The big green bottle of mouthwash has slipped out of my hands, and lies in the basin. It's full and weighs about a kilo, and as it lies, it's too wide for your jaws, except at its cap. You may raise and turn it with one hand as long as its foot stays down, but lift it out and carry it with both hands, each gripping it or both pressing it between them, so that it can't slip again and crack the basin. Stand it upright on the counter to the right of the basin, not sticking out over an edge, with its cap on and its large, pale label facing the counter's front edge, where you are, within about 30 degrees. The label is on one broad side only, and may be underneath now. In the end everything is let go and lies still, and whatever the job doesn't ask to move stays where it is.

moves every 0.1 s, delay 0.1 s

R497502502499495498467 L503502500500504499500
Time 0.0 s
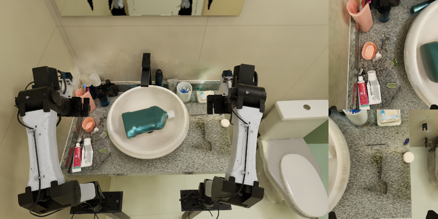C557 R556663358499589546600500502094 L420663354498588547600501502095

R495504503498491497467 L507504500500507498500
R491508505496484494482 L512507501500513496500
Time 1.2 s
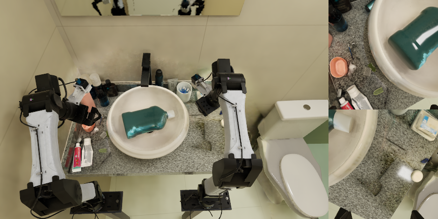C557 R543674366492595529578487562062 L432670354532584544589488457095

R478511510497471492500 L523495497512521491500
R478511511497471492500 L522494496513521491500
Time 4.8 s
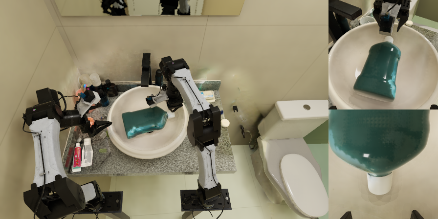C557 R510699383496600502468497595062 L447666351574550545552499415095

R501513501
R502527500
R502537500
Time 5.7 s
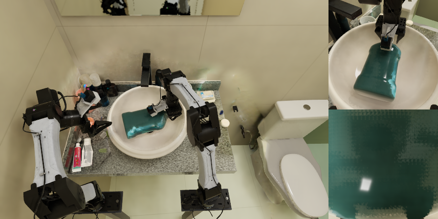C557 R510717381498600498468502595062 L447667352574550545552499415095

R500502504505500503500
R500500505505501503500
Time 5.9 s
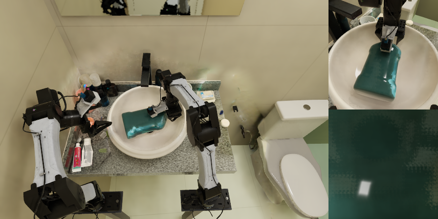C557 R510719381498600498468502595062 L447667352574550545552499415095

R500499505505500503500
R500500503505500502500
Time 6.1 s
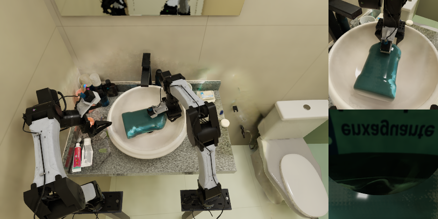C557 R510720382498600499468500595062 L447667352574550545552499415095

R500501502504500502500
R500498503504501502500
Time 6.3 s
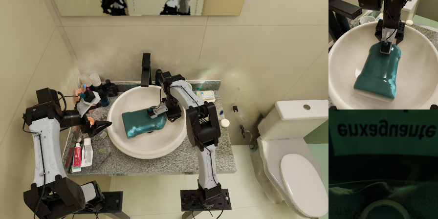C557 R510721382497600499468500595062 L447667352574550545552499415095

R501496503504501502500
R502496503504501501500
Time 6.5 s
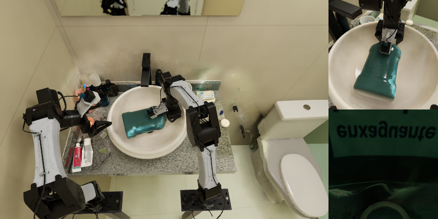C557 R510721382497600499468500595062 L447667352574550545552499415095

R502496502503501501500
R503496502503501501500
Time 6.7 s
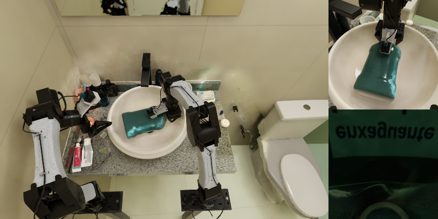C557 R510721382496600499468500595062 L447667352574550545552499415095

R502496502503501501500
R502496502
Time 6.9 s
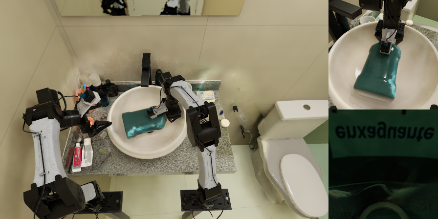C557 R510721382496600500468498595062 L447667352574550545552499415095

R501496501
R501496501
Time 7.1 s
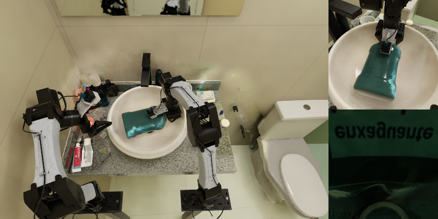C557 R510721382496600501468498595062 L447667352574550545552499415095

R501496500
R501497500
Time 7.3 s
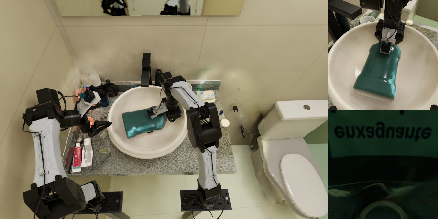C557 R510720382496600502468497595062 L447667351574550545552499415095

hold
hold
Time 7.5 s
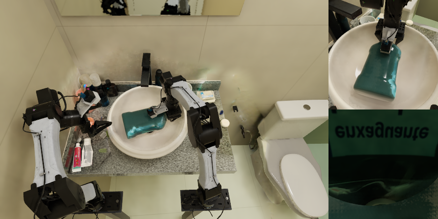C557 R510720382495600502468496595062 L447667351574550545552499415095

hold
R501501500500500500495
R501501500500500500495
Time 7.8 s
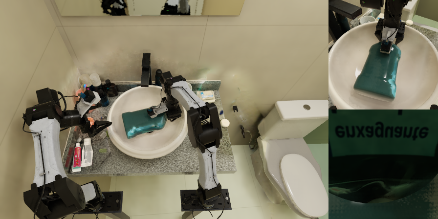C557 R510720382495600502468496595061 L447667351574550545552499415095

R501501500500500500492
R500500500500500500492
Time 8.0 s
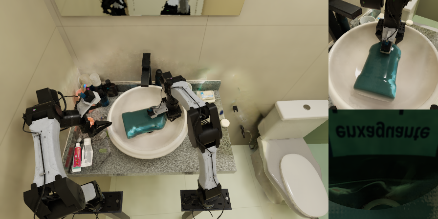C557 R510720382496600502468497595056 L447667351574550545552499415095

R500500500500500500492
R500500500500500500492
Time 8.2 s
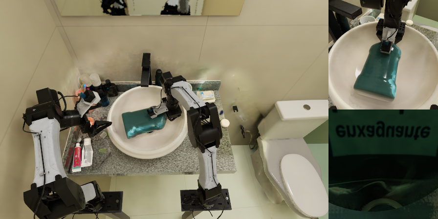C557 R510720382496600502468497595050 L447667351574550545552499415095

R500500500500500500492
R500500500500500500492
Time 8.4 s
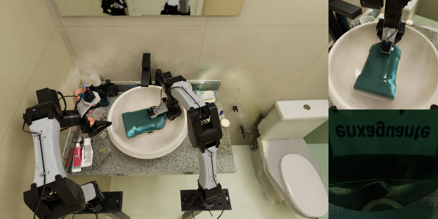C557 R510720382495600502468496595044 L447667351574550545552499415095

R500500500500500500492
R500500499500500500492
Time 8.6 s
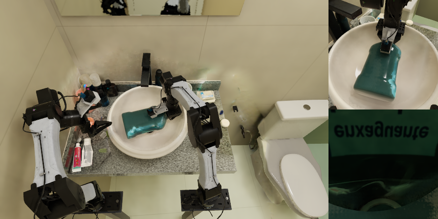C557 R510720382495600502468496595042 L447667351574550545552499415095

R500500499500500500495
R500500499500500500495
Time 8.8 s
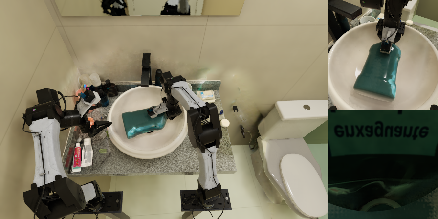C557 R510720382495600503468496595042 L447667351574550545552499415095

R501489499498500504506
R502479499496500508500
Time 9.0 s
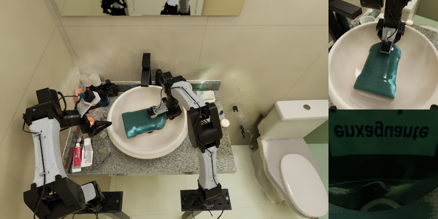C557 R510720382495600503468496595042 L447667351574550545552499415095

R504464498493500514500
R504451499492500519500
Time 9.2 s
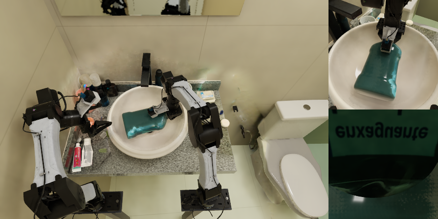C557 R512718382493600499470499595042 L447667351574550545552499415095

R497453499493499519500
R493452496492499523500
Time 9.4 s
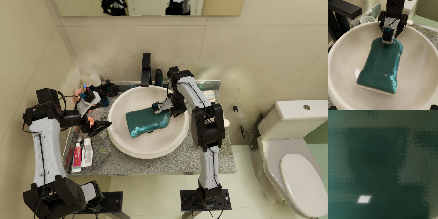C557 R515710383487599498472499596042 L447667351574550545552499415095

R491453493490499526500
R489463491491498523500
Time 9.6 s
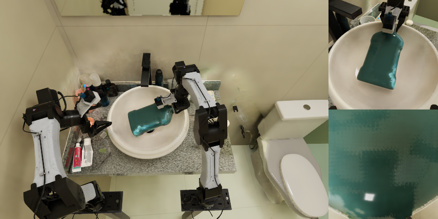C557 R516703383479598496473498596042 L447667351574550545552499415095

R491469484490503523500
R490472476490508523500
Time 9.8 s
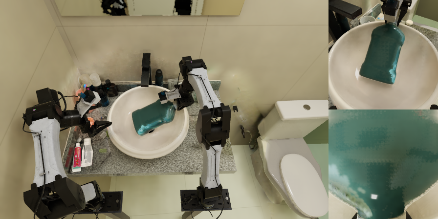C557 R519700383473596495475499597042 L447667351574550545552499415095

R486466473490512527500
R484456471492514530500
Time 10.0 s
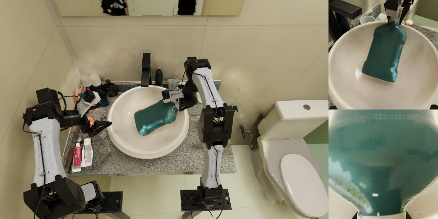C557 R520699381466594492481502598042 L447667351574550545552499415095

R478447474495513533500
R475443477496512535500
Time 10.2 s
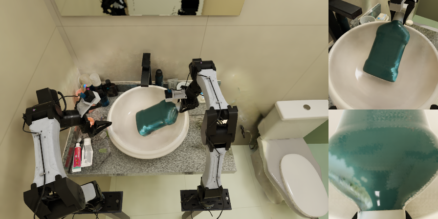C557 R520695377458590493489503599042 L447667351574550545552499415095

R469443478498512537500
R465446479499513537500
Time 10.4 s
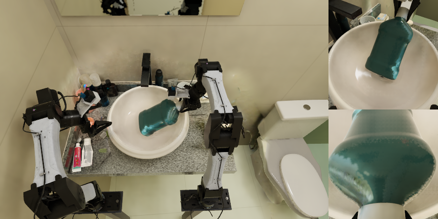C557 R519690375448585495495502600042 L447667351574550545552499415095

R461451480500514537500
R458453483502515537500
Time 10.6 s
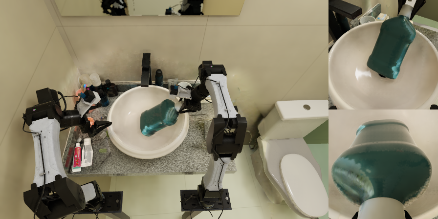C557 R518688371440580500504503600042 L447667351574550545552499415095

R457455486505516536500
R456457489506517535500
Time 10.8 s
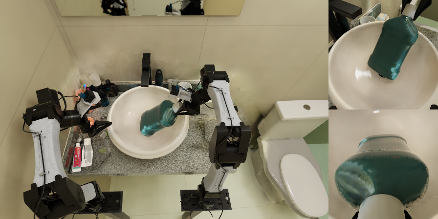C557 R515686368433574508514502599042 L447667351574550545552499415095

R454458494508518533500
R451459497509517531500
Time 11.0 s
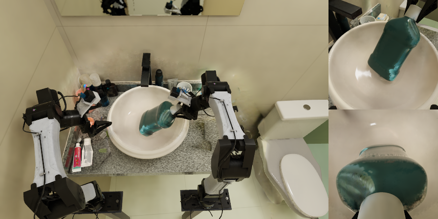C557 R512685365430569519527502596042 L447667351574550545552499415095

R451459501509518526500
R454459504509519521500
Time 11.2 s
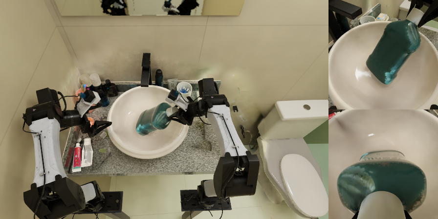C557 R507684362428563528538503592041 L447667351574550545552499415095

R458459509509520515500
R462461511509522511500
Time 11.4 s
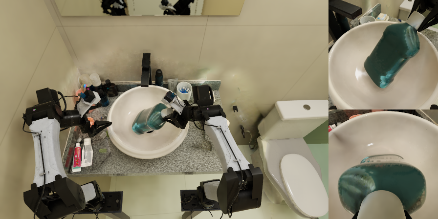C557 R502683361430561536548503588041 L447667351574550545552499415095

R466465515507523508500
R469469517507525506500
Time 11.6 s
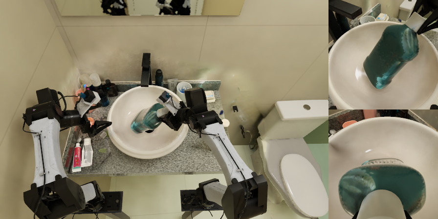C557 R498681360435562544558502582041 L447667351574550545552499415095

R472472520506526505500 L503502506500504499500
R473474522506527504500 L506504512501508497500
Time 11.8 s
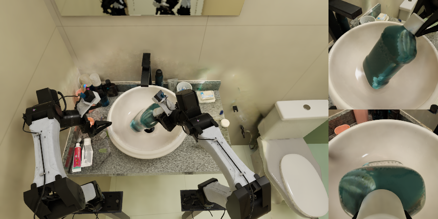C557 R494680360441563551566502575041 L447667352574550545552499415095

R476477526505528503500 L511506521502514494500
R477480529504529502500 L516504529504518492500
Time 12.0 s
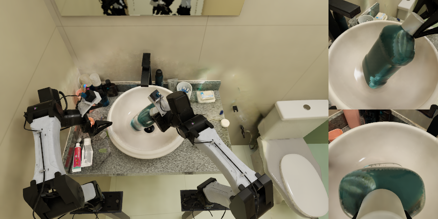C557 R491679361449564557575500567041 L448669354577550540548497412095

R480482531503530501500 L521502532507520489500
R483485531501530501500 L524502531509521488500
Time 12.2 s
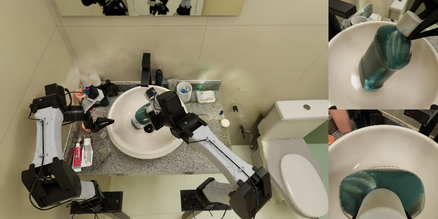C557 R488678363457566562582500557041 L450672359582547532539495408095

R486487529501528501500 L523508526509518487500
R489490526501525501500 L521511522508515488500
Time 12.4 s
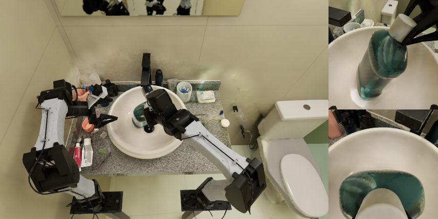C557 R486677366466568565589500546041 L454674363587542525529495405095

R492492523502521500500 L518511517507512489500
R494493521503517500500 L514508515507509491500
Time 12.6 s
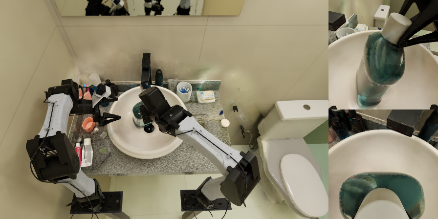C557 R485676368473569567593500537041 L457678365591538519523494403095

R495495519503514500500 L511507513507507492500
R496495518503512500500 L508505511507505494500
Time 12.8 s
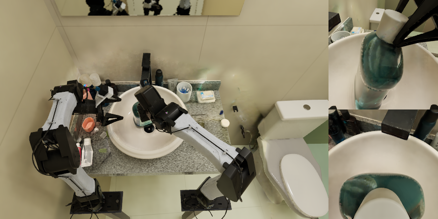C557 R485676369476570568594500533041 L459680366592535516519495402095

R497496517503511499500 L507504510506504494500
R497496517504510499500 L506505509504503494500
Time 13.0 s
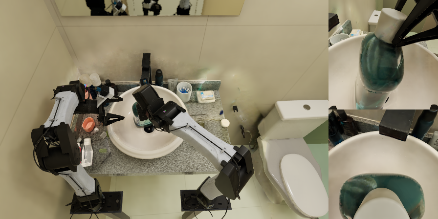C557 R484676369478570568595501530041 L459681367593534515517498401095

R498496516504510499500 L506506508503503494500
R498496517504509499500 L506507507502503495500
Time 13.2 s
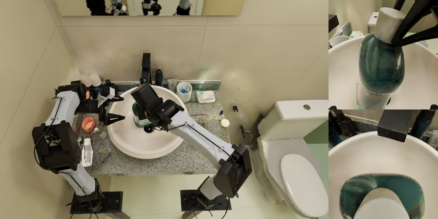C557 R484676369480571568596501528041 L460682368593532515516499401095

R498496517504509499500 L506507506501503495500
R497497516504509499500 L506507505500502495500
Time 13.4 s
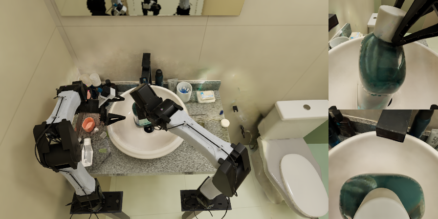C557 R484675370481571567596501527041 L461683369594532514515500401095

R497497515505508499500 L505504504500501495500
R498497515505507499500 L504502504500501496500
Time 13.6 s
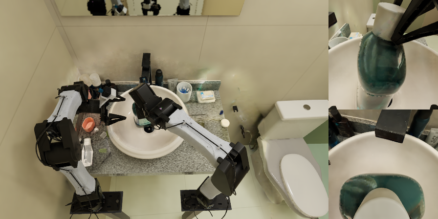C557 R484675370482572567597501525041 L461684369594531513514500401095

R498497515505506499500 L503502503500501496500
R498497515505506499500 L503501502499501496500
